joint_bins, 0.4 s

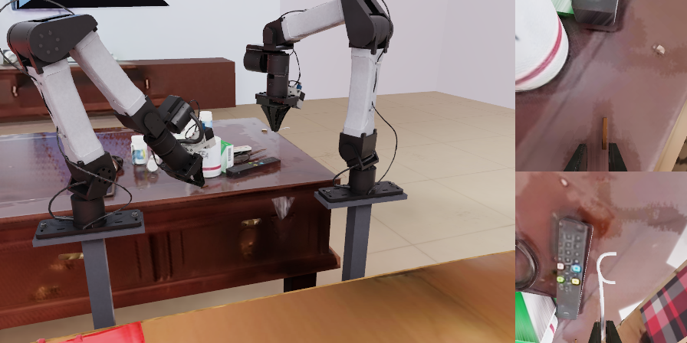R joints 32 88 71 -71 -1 88, 226 -165 126, 1 3 -100, -83 -56 -3, 6. L joints -58 75 20 3 1 1, 154 62 20, 32 -53 -78, -85 -52 0, 17. Camera -889 218 424, 90 -27 -34, -29 -96 0

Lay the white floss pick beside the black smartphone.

163 113 140 136 121 137 2 158 105 169 46 166 113 48
